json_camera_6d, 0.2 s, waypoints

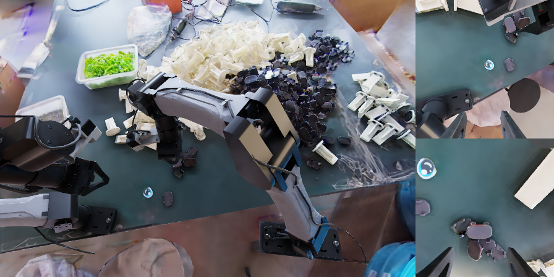R -108 40 628, -4 58 81, -12 -81 57, 66. L -254 91 469, 30 30 91, 93 10 -34, 41. Camera 632, -4 -48 -87
{"right": {"position": [-0.108, 0.040, 0.628], "rotation": [-0.992, 0.074, -0.102, -0.119, -0.811, 0.573], "gripper": 0.066}, "left": {"position": [-0.254, 0.091, 0.469], "rotation": [0.189, -0.949, 0.252, 0.935, 0.095, -0.342], "gripper": 0.041}}

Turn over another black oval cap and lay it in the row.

{"right": {"position": [-0.107, 0.048, 0.637], "rotation": [-0.993, 0.082, -0.082, -0.114, -0.804, 0.583], "gripper": 0.057}, "left": {"position": [-0.252, 0.092, 0.470], "rotation": [0.189, -0.948, 0.256, 0.935, 0.094, -0.342], "gripper": 0.042}}
